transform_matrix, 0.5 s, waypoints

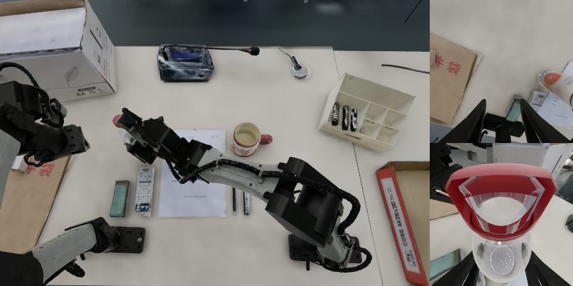R 281 243 135, 39 81 -43, 90 -44 -1, 61. L 234 395 147, 16 6 -99, 33 -94 -1, 55. Camera 54 2 728, 34 2 -94, 4 -100 0
right matrix: 0.200 0.899 0.390 0.281 0.382 -0.438 0.814 0.243 0.902 -0.014 -0.431 0.135; gripper: 0.061
left matrix: 0.929 0.335 0.160 0.234 0.329 -0.942 0.063 0.395 0.172 -0.005 -0.985 0.147; gripper: 0.055

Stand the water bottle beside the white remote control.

right matrix: 0.178 0.887 0.426 0.289 0.323 -0.462 0.826 0.247 0.930 -0.009 -0.368 0.144; gripper: 0.020
left matrix: 0.929 0.335 0.160 0.234 0.329 -0.942 0.062 0.395 0.172 -0.005 -0.985 0.147; gripper: 0.056
